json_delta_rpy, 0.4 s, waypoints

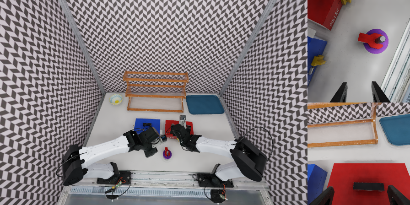R 312 -108 123, 86 1 -51, -2 -100 -7, 83. L 139 61 133, 16 -38 -91, -92 -39 -1, 38. Camera -139 46 908, 64 3 -77, 3 -100 -1

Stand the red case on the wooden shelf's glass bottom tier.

{"right": {"position": {"x": 7.3, "y": -11.9, "z": -13.2}, "rotation": {"roll": -3.8, "pitch": -0.9, "yaw": -1.0}, "grip": 0.94}, "left": {"position": {"x": -6.4, "y": 3.5, "z": 2.6}, "rotation": {"roll": 0.2, "pitch": 0.7, "yaw": -2.4}}}
